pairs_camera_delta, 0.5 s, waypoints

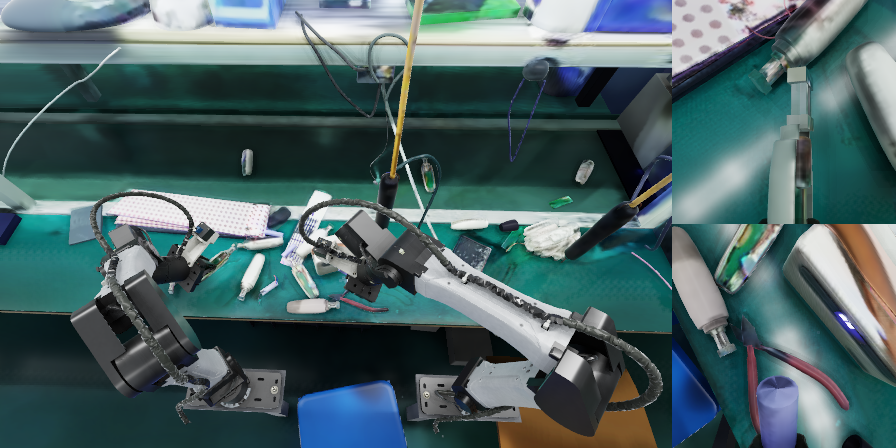R 42 110 738, -25 25 94, 41 -85 34, 13. L -308 100 849, 39 3 92, 77 54 -35, 17. Camera 836, -2 -52 -85

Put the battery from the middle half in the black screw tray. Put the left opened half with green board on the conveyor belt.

R: position x=+62 y=-2 z=-23 rotation rx=-5.6 ry=+4.3 rz=+17.0 grip=-5 | L: position x=-10 y=-74 z=+0 rotation rx=-0.7 ry=-7.8 rz=-12.8 grip=-14
